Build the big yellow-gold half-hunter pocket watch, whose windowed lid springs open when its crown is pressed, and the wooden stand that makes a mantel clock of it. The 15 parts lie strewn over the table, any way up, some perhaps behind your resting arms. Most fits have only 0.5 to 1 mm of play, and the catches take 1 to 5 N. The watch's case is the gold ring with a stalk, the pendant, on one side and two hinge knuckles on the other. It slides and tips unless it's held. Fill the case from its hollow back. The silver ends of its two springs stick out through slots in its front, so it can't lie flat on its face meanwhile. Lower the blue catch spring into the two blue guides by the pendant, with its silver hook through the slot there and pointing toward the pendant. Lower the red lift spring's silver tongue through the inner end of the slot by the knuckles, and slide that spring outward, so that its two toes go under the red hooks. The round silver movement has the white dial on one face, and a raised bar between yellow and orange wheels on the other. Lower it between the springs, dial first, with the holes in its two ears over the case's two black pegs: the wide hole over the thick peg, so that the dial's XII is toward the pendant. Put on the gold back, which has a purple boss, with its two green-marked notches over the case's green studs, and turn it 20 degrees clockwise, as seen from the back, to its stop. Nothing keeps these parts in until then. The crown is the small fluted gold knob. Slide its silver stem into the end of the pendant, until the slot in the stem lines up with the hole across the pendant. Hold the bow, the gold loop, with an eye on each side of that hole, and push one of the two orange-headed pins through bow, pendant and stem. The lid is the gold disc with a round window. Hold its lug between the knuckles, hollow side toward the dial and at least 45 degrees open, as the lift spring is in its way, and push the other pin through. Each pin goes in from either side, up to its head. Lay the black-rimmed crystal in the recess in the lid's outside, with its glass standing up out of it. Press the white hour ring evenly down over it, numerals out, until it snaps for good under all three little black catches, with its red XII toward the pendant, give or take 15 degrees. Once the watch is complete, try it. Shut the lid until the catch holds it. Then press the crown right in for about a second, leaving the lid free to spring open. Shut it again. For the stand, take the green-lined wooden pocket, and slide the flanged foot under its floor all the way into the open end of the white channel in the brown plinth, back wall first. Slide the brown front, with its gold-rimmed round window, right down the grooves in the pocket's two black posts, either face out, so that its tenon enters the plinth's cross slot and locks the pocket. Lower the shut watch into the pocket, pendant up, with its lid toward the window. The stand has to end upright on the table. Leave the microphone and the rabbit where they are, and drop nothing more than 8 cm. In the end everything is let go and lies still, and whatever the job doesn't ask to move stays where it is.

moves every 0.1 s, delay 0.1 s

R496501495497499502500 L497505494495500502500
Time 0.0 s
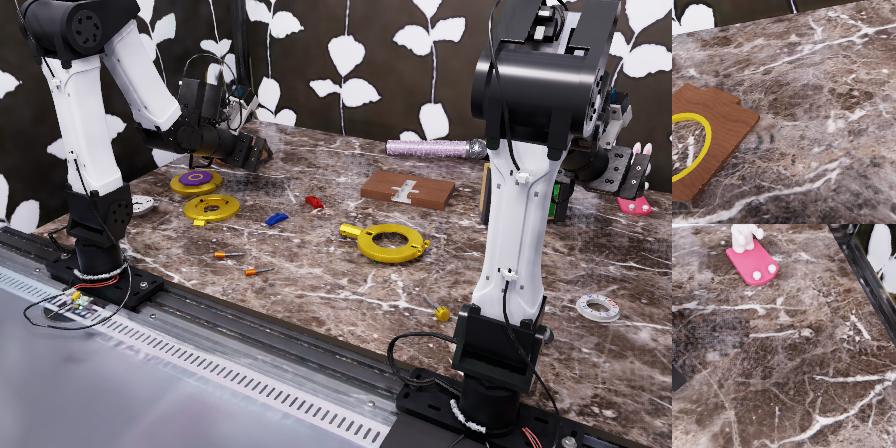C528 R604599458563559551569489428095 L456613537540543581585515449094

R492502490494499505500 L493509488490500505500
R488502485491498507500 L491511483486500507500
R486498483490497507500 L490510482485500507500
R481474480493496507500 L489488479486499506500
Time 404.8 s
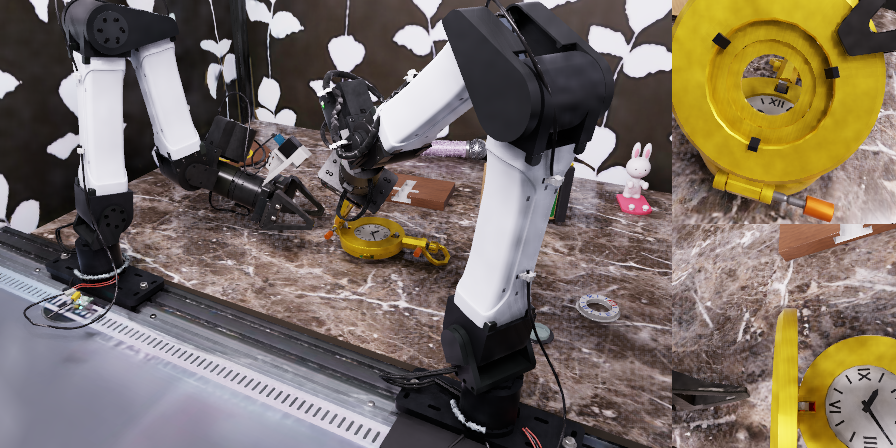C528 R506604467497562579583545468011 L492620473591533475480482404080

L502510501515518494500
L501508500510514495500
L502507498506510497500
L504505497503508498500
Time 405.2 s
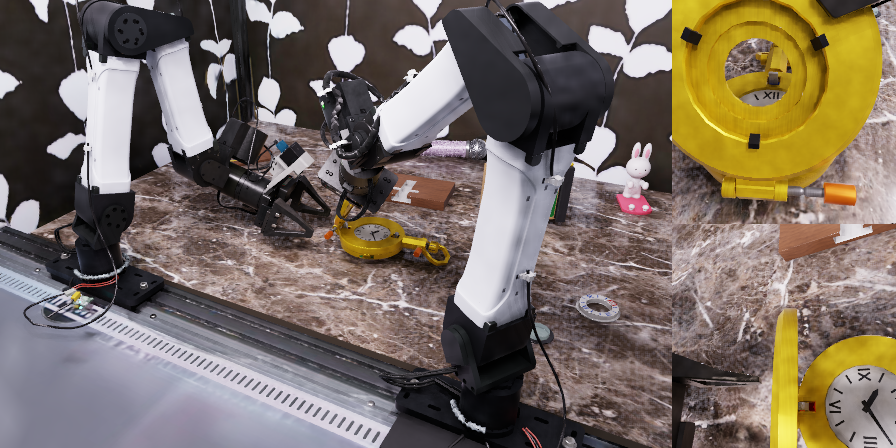C528 R506604467497562579583545468011 L493623475588533467466497406080

L507503498501506498500
L509503498500505498500
L509503498500504498500
L507501497500504498500
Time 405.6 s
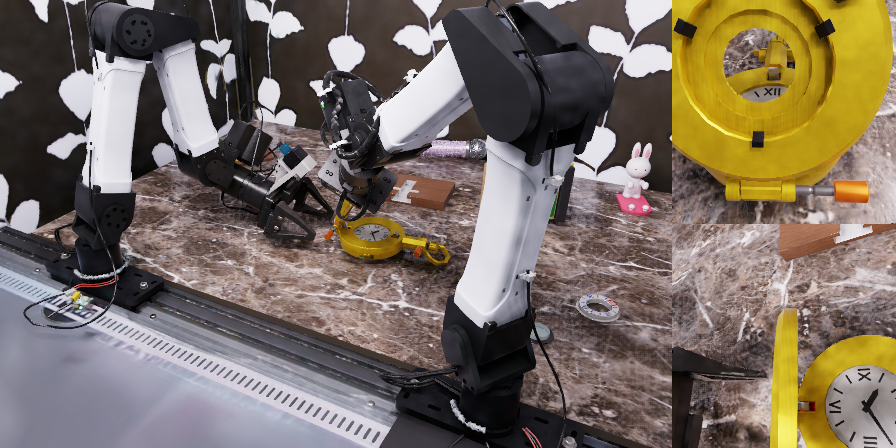C528 R506604467497562579583545468011 L494625476588534466464500407080

L506498498500503497500
L504498499500502497500
L504498499500502498500
L503499498
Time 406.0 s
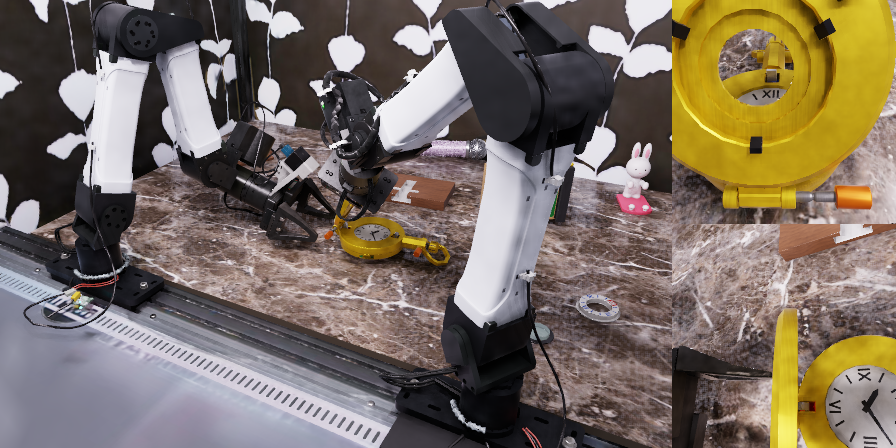C528 R506604467497562579583545468011 L495625475588533465463501407080

L503499498
L502499498
L502499499
hold
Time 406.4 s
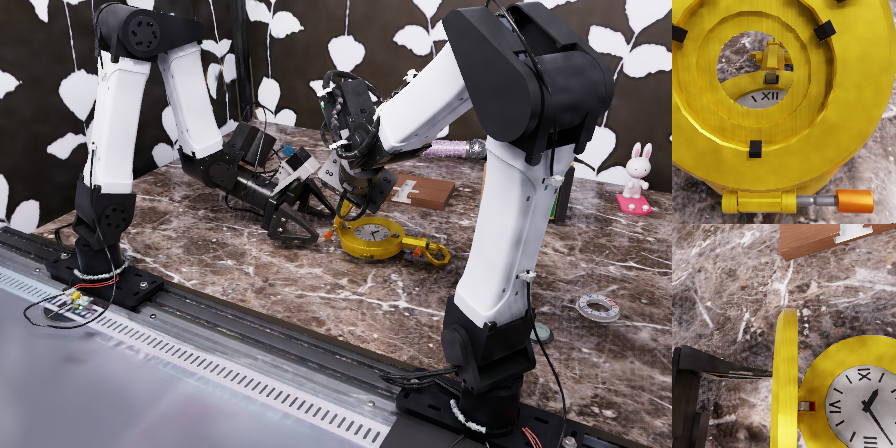C528 R506604467497562579583545468011 L495625475587533464462501407080

hold
hold
hold
hold
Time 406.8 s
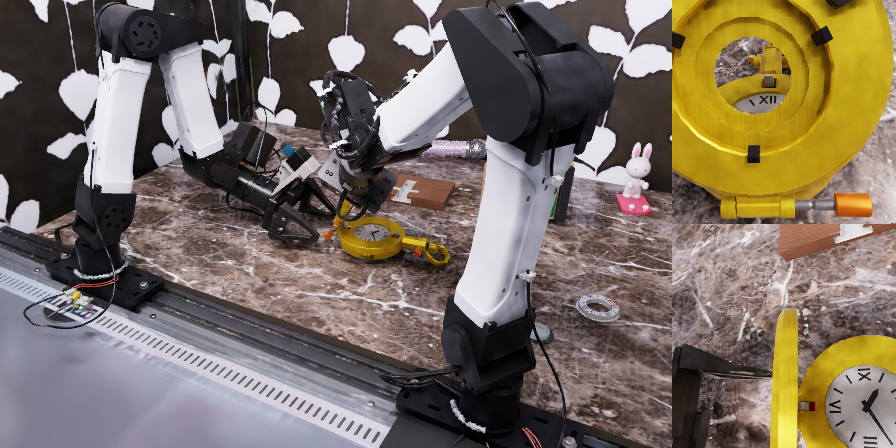C528 R506604467497562579583545468011 L496624475587532463461501408080

L502501499
L503502499
L505502498
L506502499
L506502500501499501500
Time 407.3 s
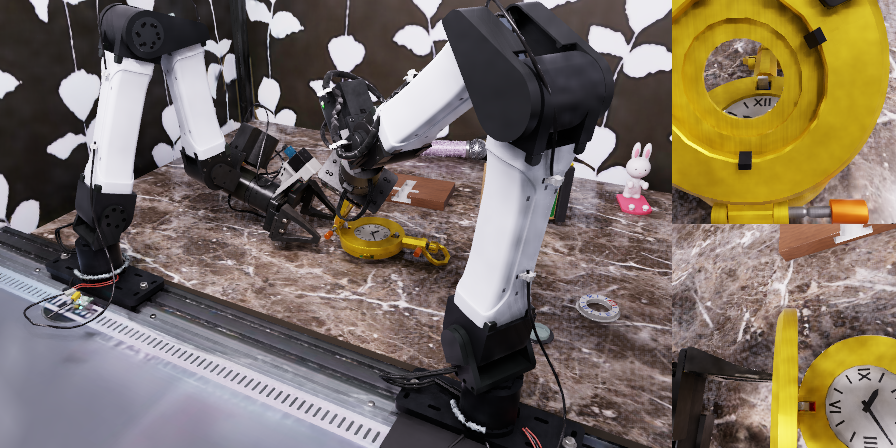C528 R506604467497562579583545468011 L497625474587532462460500408080

L506503501
L504503503501498502500
L503504504501497502500
L501504505501497502500
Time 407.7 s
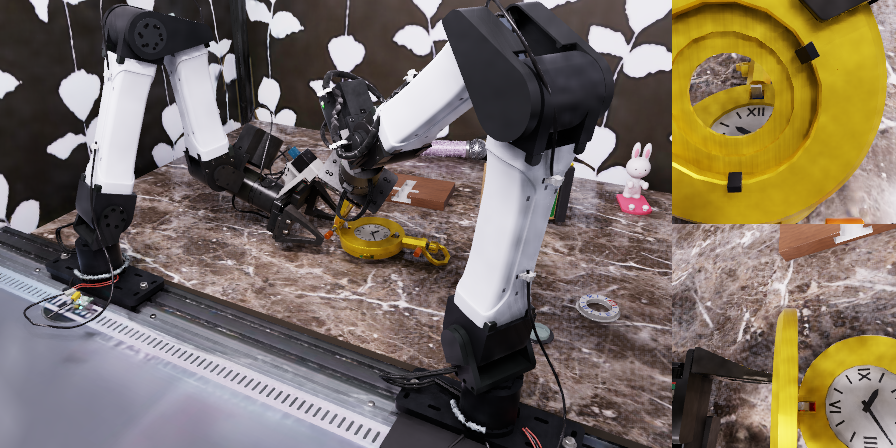C528 R506604467497562579583545468011 L498625473586531461458500409080

L500504504501497502500
L500504504501497502500
L500504504501497502500
L500503503501498502500
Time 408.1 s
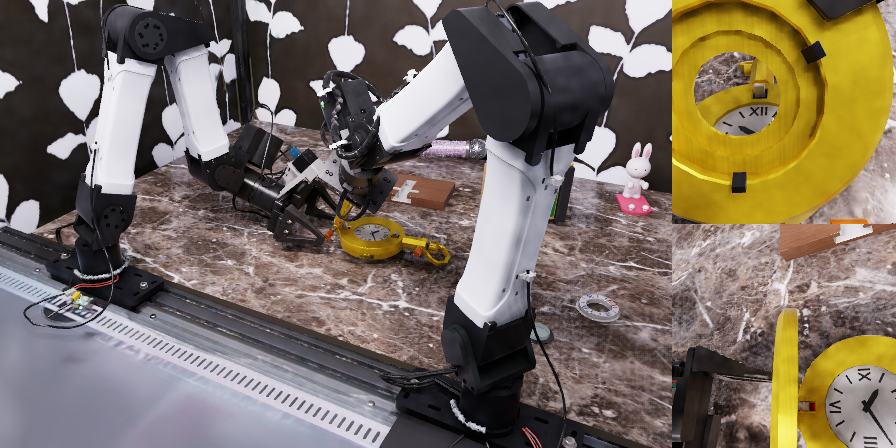C528 R506604467497562579583545468011 L498625473587532461459500409080

L500502502
hold
hold
hold
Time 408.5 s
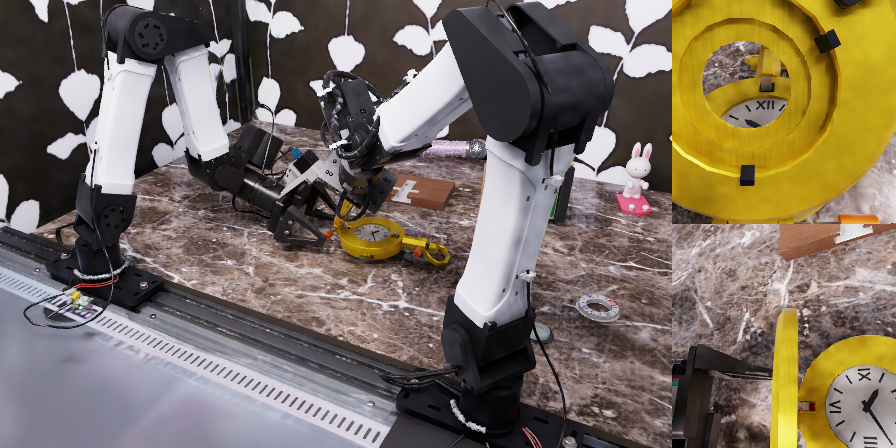C528 R506604467497562579583545468011 L498626474587533463461500408080

hold
L500499500500500499488
L500498500500500499488
L501498502500500499488
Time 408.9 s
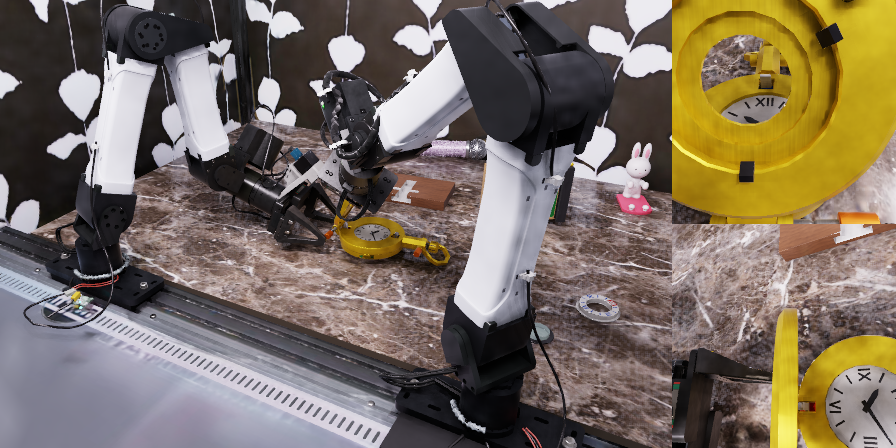C528 R506604467497562579583545468011 L498626474587534463461499408072

L500498504501500499494
L501498505500500499492
L500498504500500499495
L501498503500501499492
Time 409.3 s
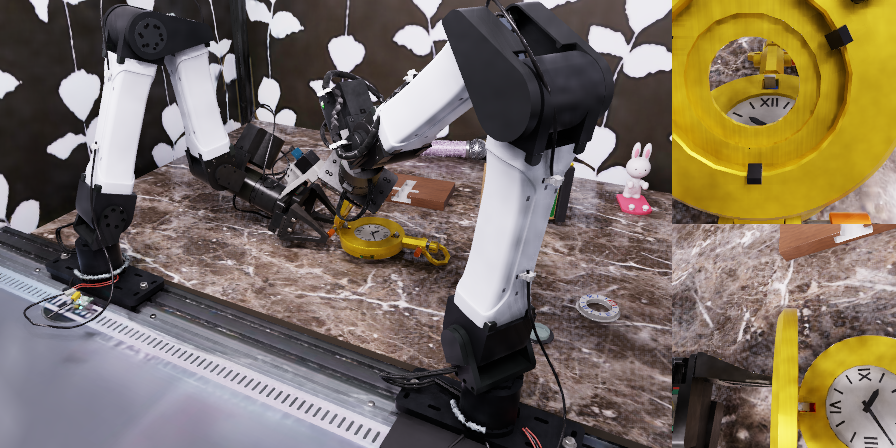C528 R506604467497562579583545468011 L499626474587534464462500408062

L501498504499501499492
L502498504499501499489
L501498504498501499492
L501498502498501499491
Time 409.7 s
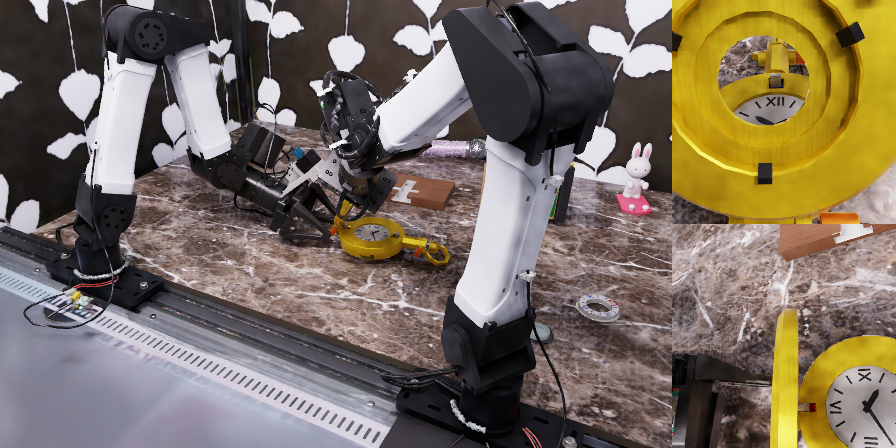C528 R506604467497562579583545468011 L499626475587535464462501408052

L500498500498501499495
L500498500498501499495
L500498500498501499495
L500498500498501499505
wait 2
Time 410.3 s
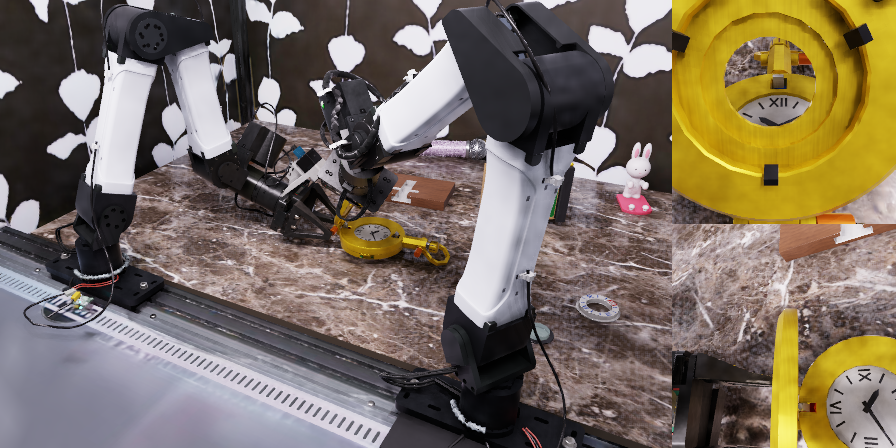C528 R506604467497562579583545468011 L499626476587535464461501408050

hold
hold
hold
hold
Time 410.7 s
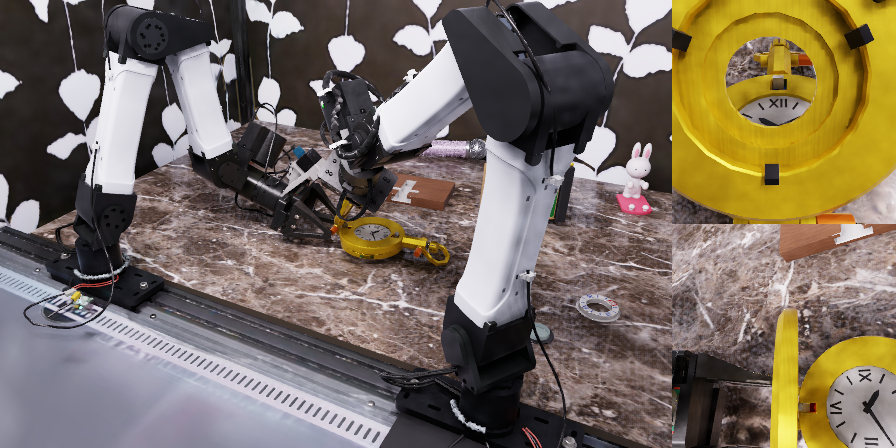C528 R506604467497562579583545468011 L499626476587534463461500408050

hold
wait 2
L500499500500500499490
hold
hold
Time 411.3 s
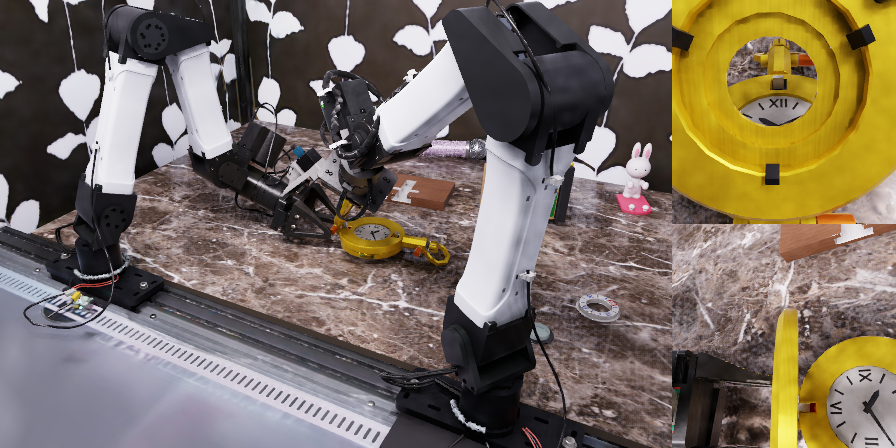C528 R506604467497562579583545468011 L499626476587534463461500408050

hold
hold
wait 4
R500501500500500501522 L500499500501500500514
R500501500499500501522 L500499500501500500512
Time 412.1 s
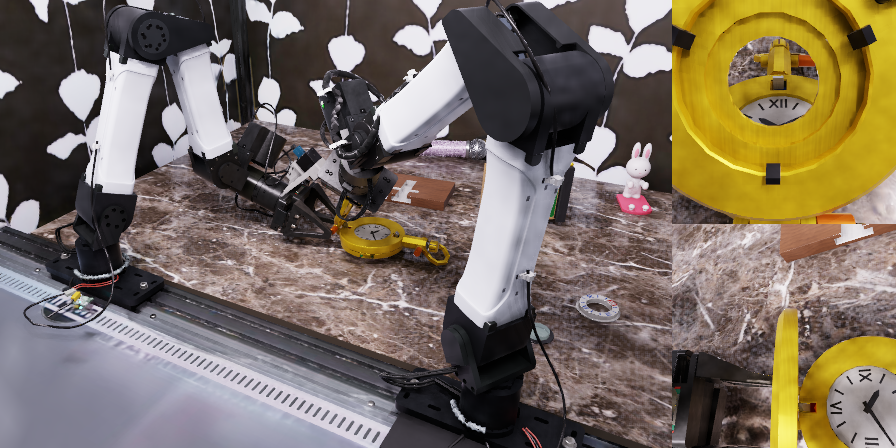C528 R506604467497562579583545468012 L499626476587533463461499408051

R500501500500500501518 L500500500501500500508
L499503501
L498504501
L498504501
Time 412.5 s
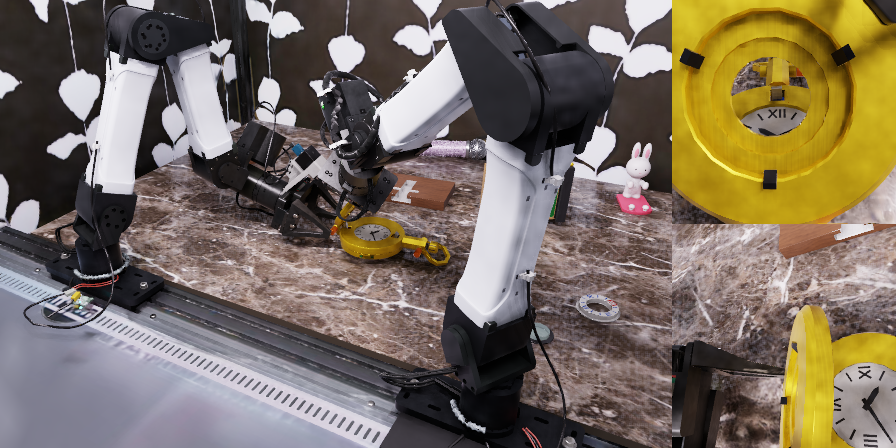C528 R506605467497562578583545468031 L500624476587531462460501408061

L498504501
L499504501
L499503501
L500502502
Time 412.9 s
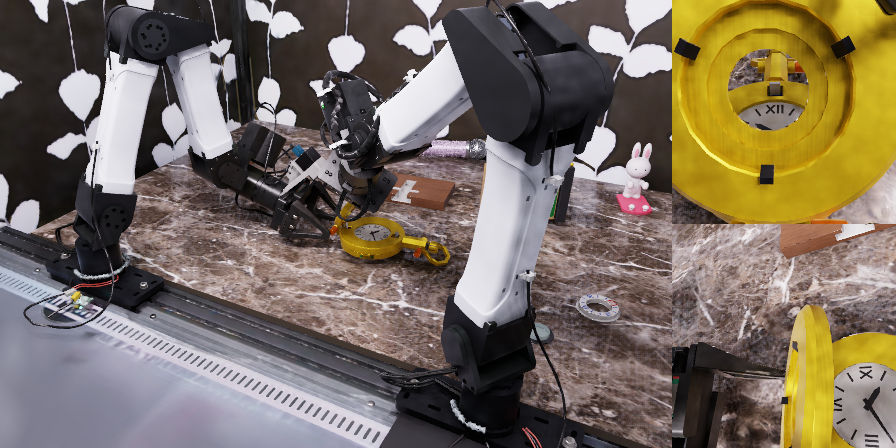C528 R506605467497562578583545468031 L499625475587532462460499408061

hold
hold
R501502499
R501502499
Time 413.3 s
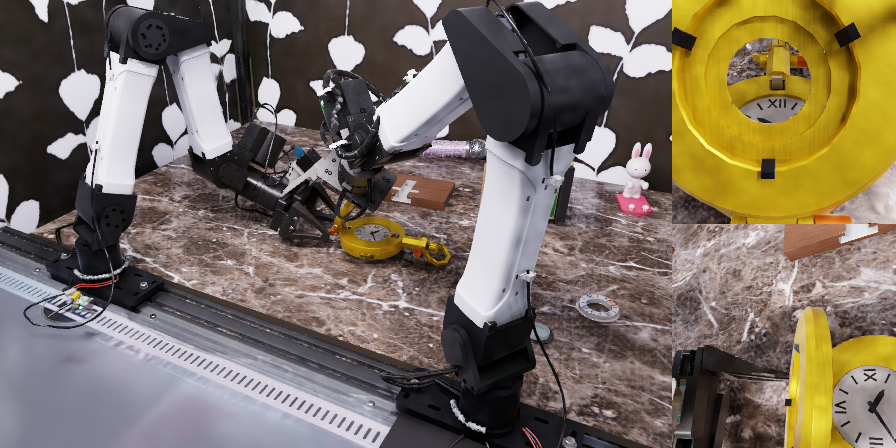C528 R506604467496561579583546468031 L499626476587534463461499408061

R501502499
hold
hold
R502500498 L497498501
R503500497 L494497502500498500500
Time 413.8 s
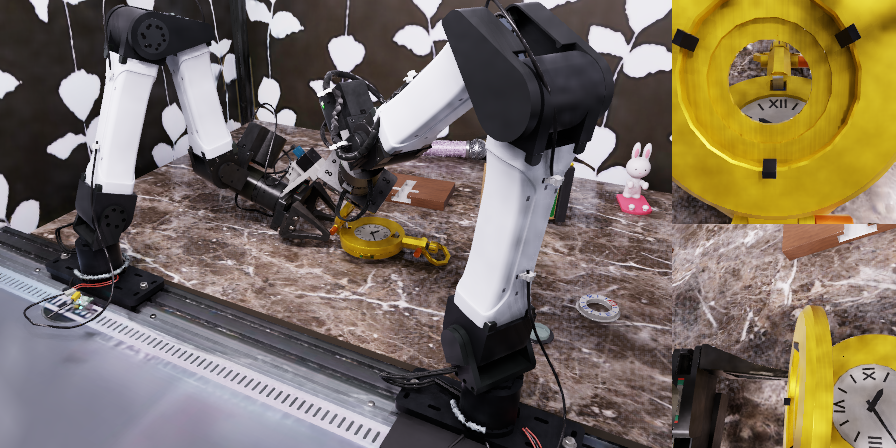C528 R506604467496561579583546468031 L499626476587534463461500408061

R505498493 L490496504500497500500
R506495491501501500500 L487497503499496500500
R507490488503501501500 L485497504499495500500
R508487486504501502500 L483496505499495500500
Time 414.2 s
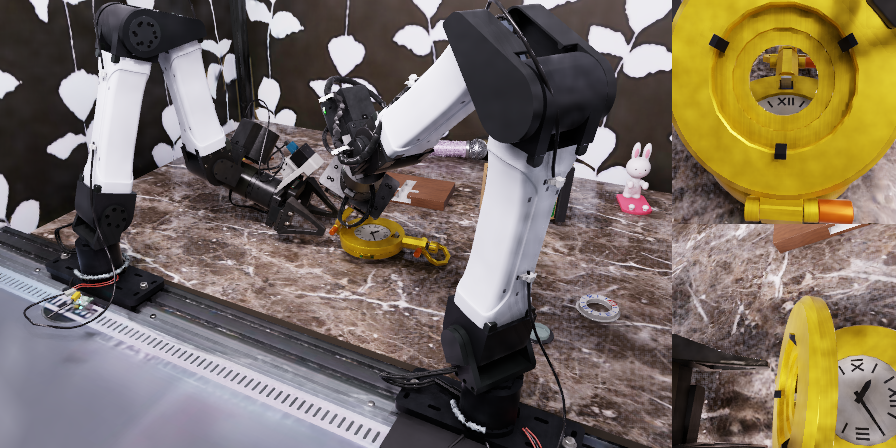C528 R507606465497562578583545467031 L496624478588533467464501407061

R508491486499501502500 L488496504500496500500
R507497487494502502500 L494497502
R505505486489501502500 L498501498
R505508485486501502500 L498504497
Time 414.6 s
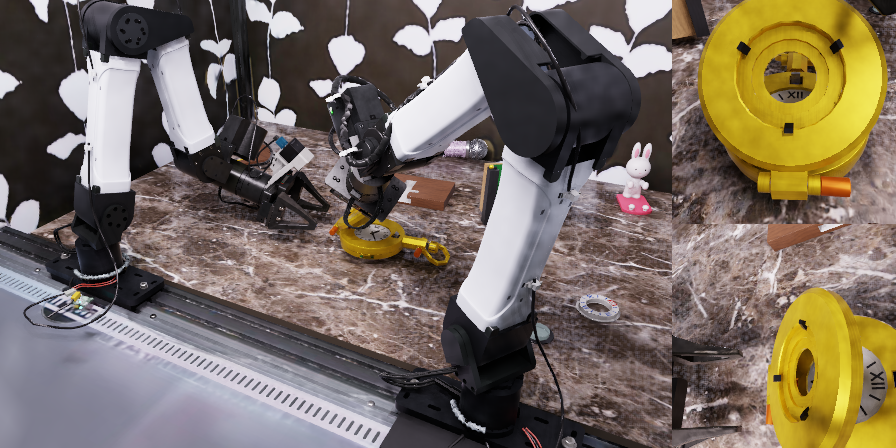C528 R509606461496564577582546466031 L493622479590533471468502405061

R503500493484503505500 L499503497
R501492501481505507500 L499503497
R499490505479506508469 L499503497
R499496503475506508469 L499503498
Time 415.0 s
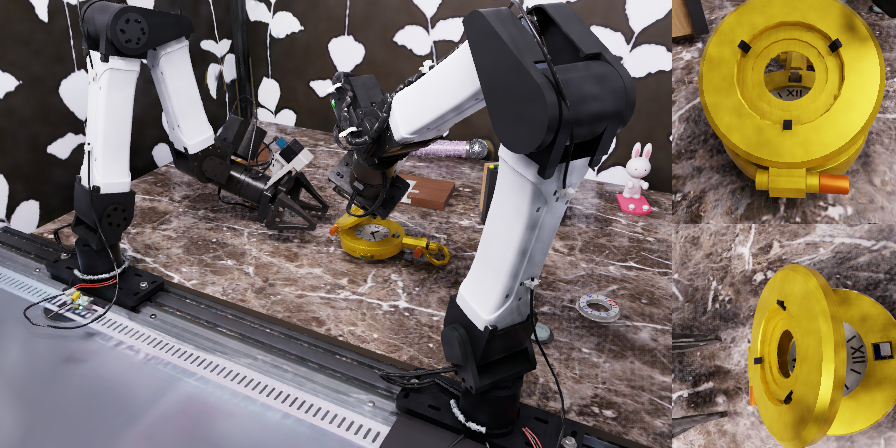C528 R509606460495574567578545457022 L493622479590533471468502405061

R501502497472506507488 L500502499
R501503494471506507500
R501501493471506507500
R501500492471506508500
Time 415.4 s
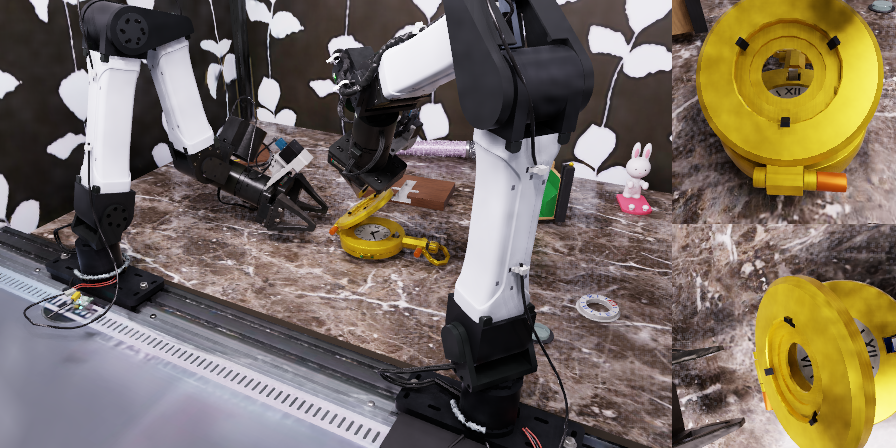C528 R509604465492586550571540442000 L493623479590533471468501405061

R501499492470506508500
R502499491470506508500
R501498490470506507500
R501498488470506507500
